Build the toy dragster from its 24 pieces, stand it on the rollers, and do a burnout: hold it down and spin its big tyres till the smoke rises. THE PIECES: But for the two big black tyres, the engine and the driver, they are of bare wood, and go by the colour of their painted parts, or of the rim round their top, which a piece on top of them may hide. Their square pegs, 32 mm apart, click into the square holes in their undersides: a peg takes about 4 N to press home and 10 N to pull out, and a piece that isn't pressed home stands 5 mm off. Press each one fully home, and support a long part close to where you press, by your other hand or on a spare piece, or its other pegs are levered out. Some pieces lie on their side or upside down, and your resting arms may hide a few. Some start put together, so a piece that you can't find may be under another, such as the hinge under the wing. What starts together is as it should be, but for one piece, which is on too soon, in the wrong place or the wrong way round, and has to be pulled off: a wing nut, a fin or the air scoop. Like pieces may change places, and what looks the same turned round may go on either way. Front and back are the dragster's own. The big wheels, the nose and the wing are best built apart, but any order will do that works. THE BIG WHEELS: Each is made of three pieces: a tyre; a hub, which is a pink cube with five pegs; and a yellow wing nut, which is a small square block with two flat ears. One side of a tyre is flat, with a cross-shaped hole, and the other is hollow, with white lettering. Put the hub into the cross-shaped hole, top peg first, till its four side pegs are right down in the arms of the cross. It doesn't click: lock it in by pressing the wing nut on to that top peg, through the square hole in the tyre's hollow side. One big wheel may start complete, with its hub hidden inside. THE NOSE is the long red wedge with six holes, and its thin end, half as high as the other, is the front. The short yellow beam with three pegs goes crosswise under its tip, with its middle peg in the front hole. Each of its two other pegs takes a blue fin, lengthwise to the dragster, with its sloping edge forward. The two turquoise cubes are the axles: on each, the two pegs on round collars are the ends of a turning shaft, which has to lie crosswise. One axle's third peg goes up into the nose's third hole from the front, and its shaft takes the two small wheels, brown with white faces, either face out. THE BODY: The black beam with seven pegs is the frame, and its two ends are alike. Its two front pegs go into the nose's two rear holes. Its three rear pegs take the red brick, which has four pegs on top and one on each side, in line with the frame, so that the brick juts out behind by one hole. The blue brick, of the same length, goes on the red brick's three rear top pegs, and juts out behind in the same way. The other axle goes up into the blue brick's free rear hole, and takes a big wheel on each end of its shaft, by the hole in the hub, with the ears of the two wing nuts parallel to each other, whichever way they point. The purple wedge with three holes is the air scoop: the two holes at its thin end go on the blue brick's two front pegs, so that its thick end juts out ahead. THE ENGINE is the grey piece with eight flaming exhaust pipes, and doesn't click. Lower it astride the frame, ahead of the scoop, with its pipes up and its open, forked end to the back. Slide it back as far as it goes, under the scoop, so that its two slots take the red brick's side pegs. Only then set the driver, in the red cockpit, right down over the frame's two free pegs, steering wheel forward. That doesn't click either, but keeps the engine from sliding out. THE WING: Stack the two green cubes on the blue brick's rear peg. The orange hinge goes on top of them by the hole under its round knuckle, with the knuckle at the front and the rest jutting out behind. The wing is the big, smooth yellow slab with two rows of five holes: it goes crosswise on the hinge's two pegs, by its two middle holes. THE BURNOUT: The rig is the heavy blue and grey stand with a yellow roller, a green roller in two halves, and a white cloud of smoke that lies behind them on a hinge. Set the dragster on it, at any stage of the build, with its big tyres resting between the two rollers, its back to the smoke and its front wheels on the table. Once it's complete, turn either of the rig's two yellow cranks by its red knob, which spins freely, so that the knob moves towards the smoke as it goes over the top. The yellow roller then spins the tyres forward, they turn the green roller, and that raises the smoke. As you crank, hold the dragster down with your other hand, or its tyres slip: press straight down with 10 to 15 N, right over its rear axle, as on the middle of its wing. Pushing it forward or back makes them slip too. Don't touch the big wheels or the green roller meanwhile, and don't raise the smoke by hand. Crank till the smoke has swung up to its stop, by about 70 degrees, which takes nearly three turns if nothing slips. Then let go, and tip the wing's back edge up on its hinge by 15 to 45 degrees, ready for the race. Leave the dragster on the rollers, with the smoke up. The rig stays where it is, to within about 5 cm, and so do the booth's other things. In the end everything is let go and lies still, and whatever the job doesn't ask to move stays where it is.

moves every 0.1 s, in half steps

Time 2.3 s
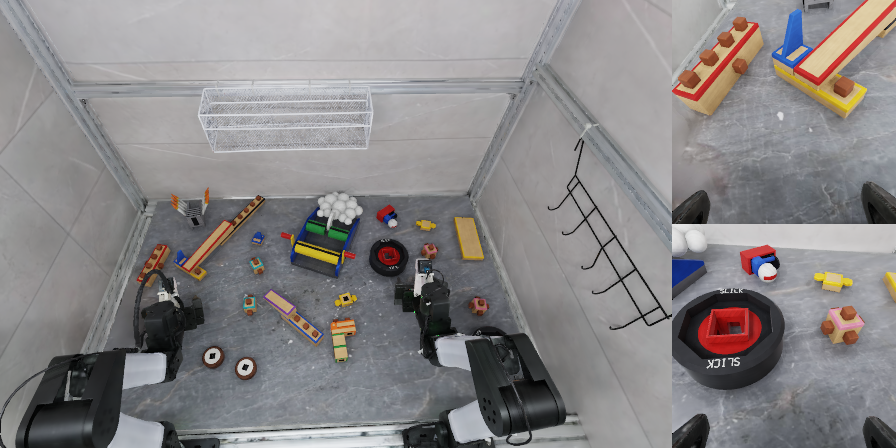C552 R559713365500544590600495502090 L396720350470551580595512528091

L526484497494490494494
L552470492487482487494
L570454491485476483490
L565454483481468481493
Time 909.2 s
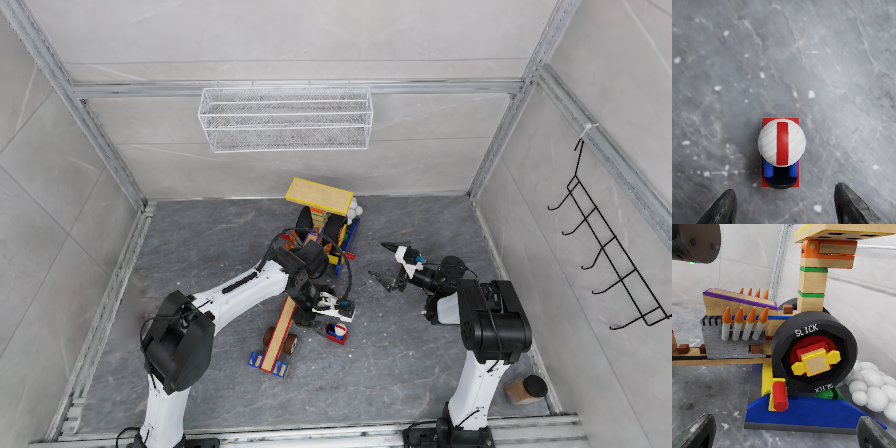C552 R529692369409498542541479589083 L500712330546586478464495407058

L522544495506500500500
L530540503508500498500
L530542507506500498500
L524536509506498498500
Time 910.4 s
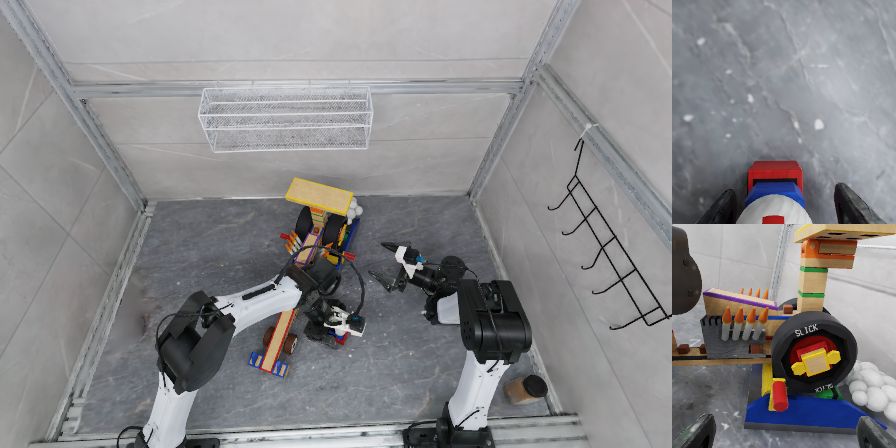C552 R529692369409498542541479589083 L507723326547585477463496407058

L508520510
L506516510
L504512510
L501510512
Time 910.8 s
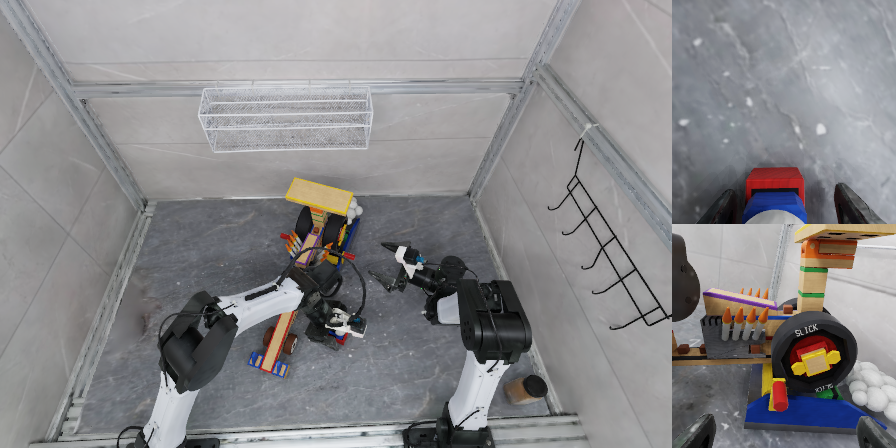C552 R529692369409498542541479589083 L508724326547585477463496407058

L501510512506500502500
L499510512506500502500
L499510512
L501508512506500500500
L501508512506500500500
L499508512506500502500
L499508512506500502500
L499508512
L499508512
L499508512
L499508512
L499508512
L499508512
L499506512
L499504512
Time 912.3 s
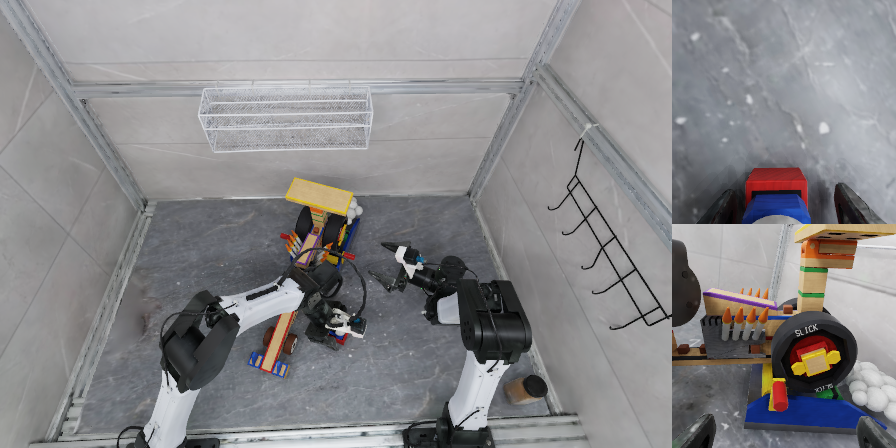C552 R529692369409498542541479589083 L508725326547586478463496407058

L502500510
L502498508
L502498506
L502498506
L502498506
L502498504
L502498504
L502498504
L502498504
L502498504
L502498504
L502498504
L502496504
L504492502
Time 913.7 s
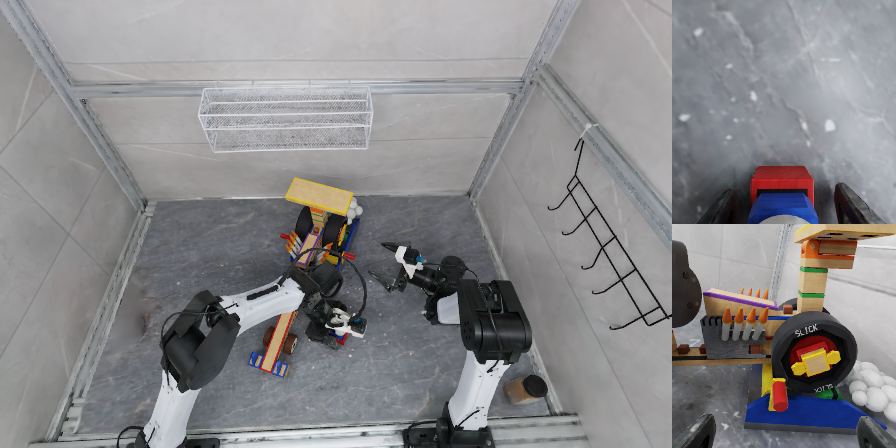C552 R529692369409498542541479589083 L508726327546586479463497407058

L504490502
L504490502
L502492500
L500494498
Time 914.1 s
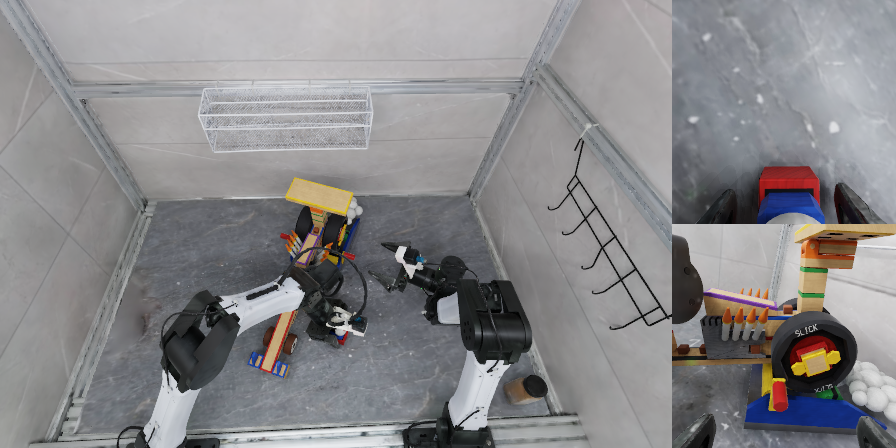C552 R529692369409498542541479589082 L508725328547586480463498407058

L500496496
L500496498500500500492
L500496498500500500492
L498496496500500500484
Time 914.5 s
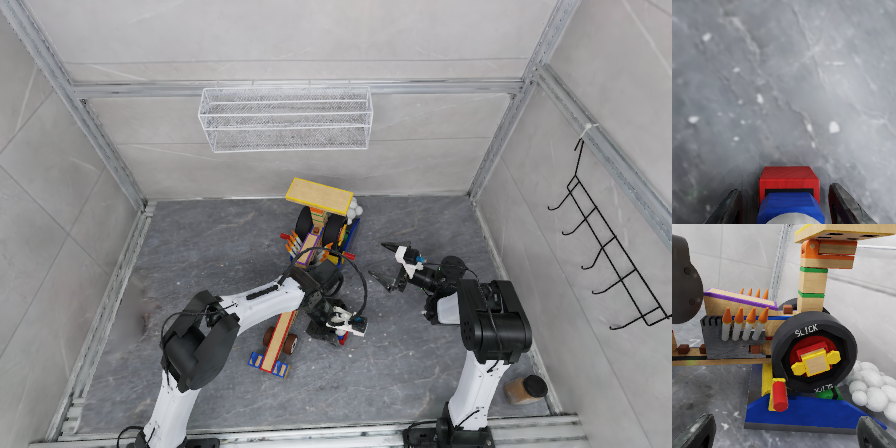C552 R529692369409498542541479589082 L508725328547586480463498407049

L500496498500500500484
L498496498500500500484
L500496498500500500484
L500496498500500500484
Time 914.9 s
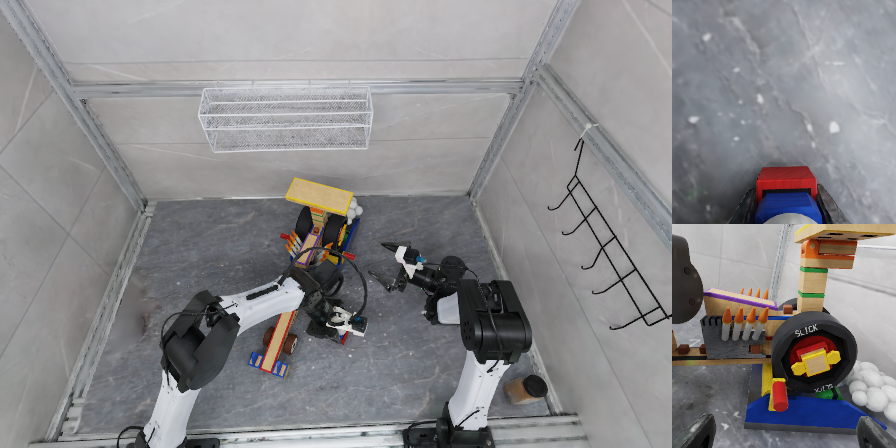C552 R529692369409498542541479589082 L508725328547586480463498407032

L500496496500500500484
L498496496500500500492
L498496498500500500492
L498496496500500500492
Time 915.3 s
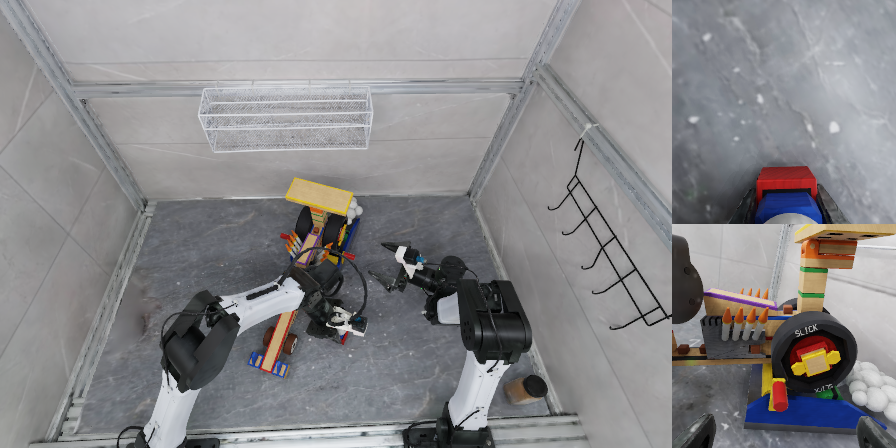C552 R529692369409498542541479589082 L508725328547586480463498407032

L500496496
L498496498
L498496496
L498496496
L498496496
L498496496
L498496496
L498496498
L500496496
L500496498
L498496498
L498496498
L496458494
L494418490
L490390496500496500490
L490370504502492496490
L476372507502478496490
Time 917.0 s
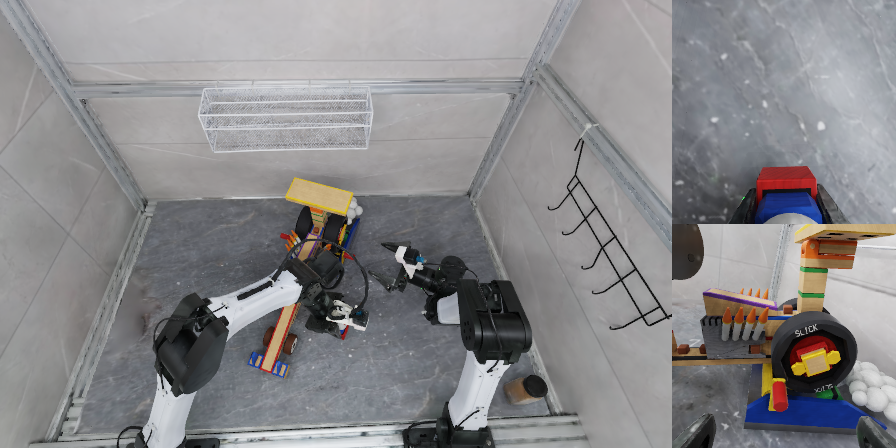C552 R529692369409498542541479589082 L508714328547586481464499407032

L458388508496464500490
L459400518500452496490
L466408535505446488490
L470428535505444488490
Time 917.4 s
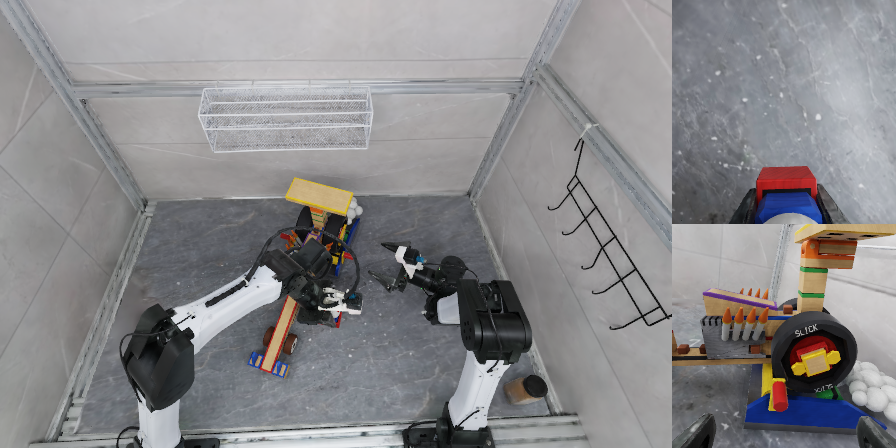C552 R529692369409498542541479589082 L503700330551585492483500401031

L474440537505444488490
L474450539505444488490
L472454541505442488490
L470450541507442486490
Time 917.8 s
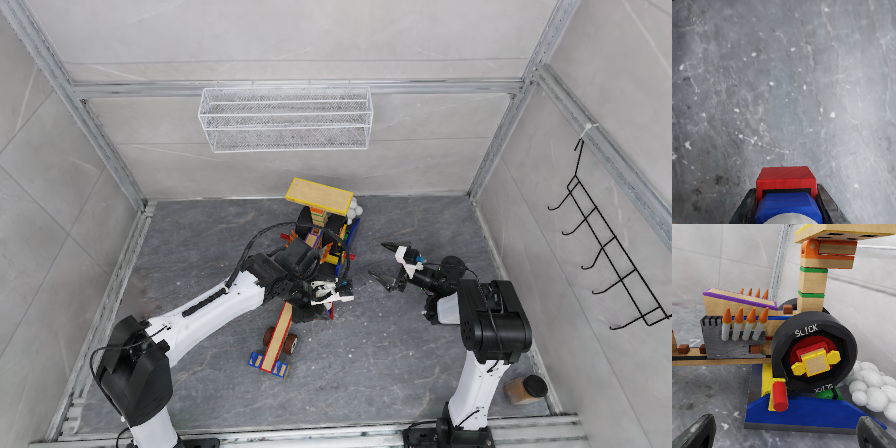C552 R529692369409498542541479589082 L498696333553585505509500400031

L472446543509442484490
L472444545511442484490
L472444545511440484490
L470446545511440484490
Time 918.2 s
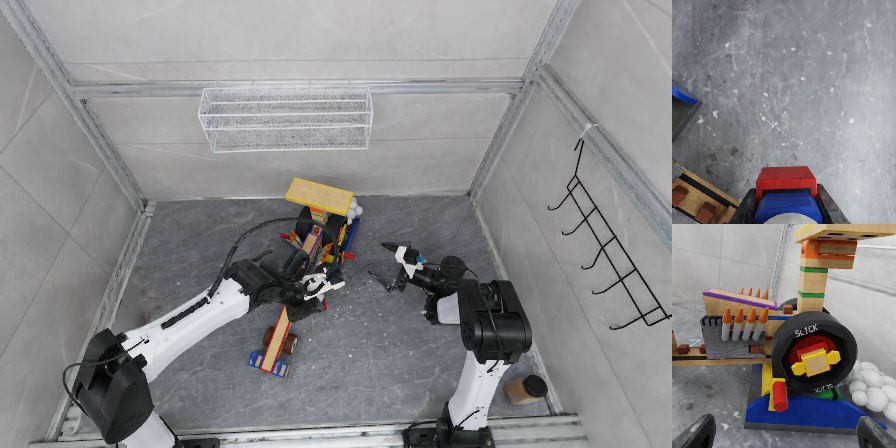C552 R529692369409498542541479589082 L494692337552583520534501406031

L468446545511440484490
L468444545511440484490
L470444545511440484490
L472444543511442484490
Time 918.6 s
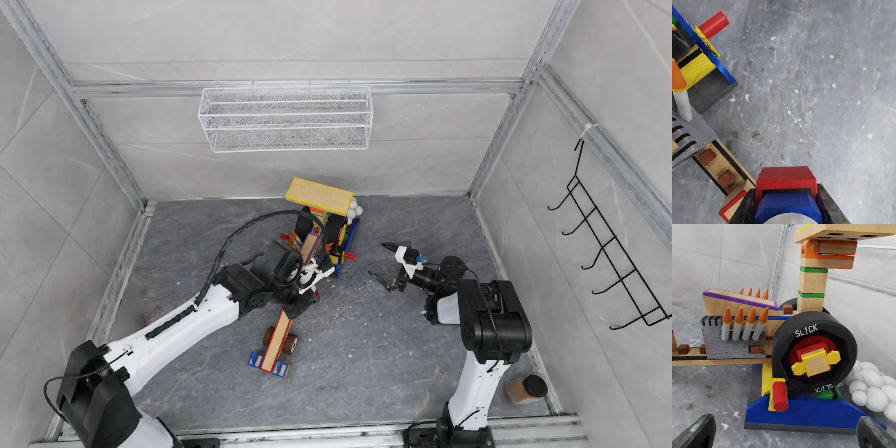C552 R529692369409498542541479589082 L489688340546582534557502418031

L472444539511442484490
L472440537513442485490
L468436537513442483490
L468448537513442483490
